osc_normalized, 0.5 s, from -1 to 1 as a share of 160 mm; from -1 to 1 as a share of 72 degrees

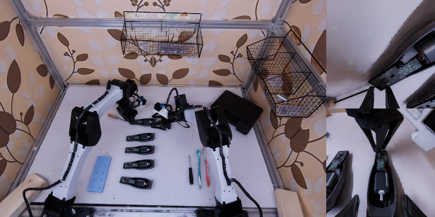R 453 -14 29, 5 90 -42, 100 -7 -3, 59. L 456 111 28, -4 -8 -100, -73 -68 8, 13. Camera -146 -72 862, 64 1 -77, 1 -100 0

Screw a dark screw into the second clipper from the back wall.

[-0.003, -0.014, 0.038, 0.000, 0.000, 0.000, -0.29, -0.398, 0.151, 0.126, 0.046, 0.072, 0.467, 0.72]
